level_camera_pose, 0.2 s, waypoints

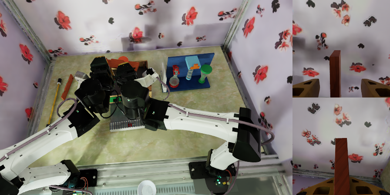R -84 468 416, -21 -1 98, 16 99 4, 7. L -157 475 442, -2 -3 100, -15 -99 -4, 42. Camera 841, -2 85 52, 100 2 0
R479617354479499598516599504007 L461619360498497600485401496042

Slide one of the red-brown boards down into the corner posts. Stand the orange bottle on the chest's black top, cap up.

R479617354479499598516599504000 L461619360498497600485401496000
